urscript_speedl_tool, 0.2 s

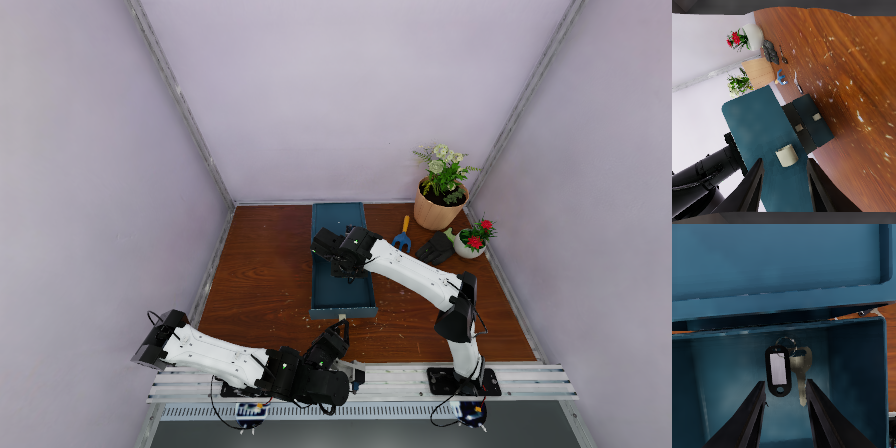R 38 668 388, 4 91 41, 100 -2 -6, 36. L 9 683 217, 46 35 82, -47 87 -11, 46. Camera 867, 0 76 65, 100 1 0

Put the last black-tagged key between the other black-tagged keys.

speedl(in_tool([0.002, 0.010, -0.033, 0.08, 0.01, -0.05]), a=5) # right
rq_move(162) # right
speedl(in_tool([0.000, 0.000, 0.000, 0.00, 0.00, 0.00]), a=5) # left
rq_move(124) # left
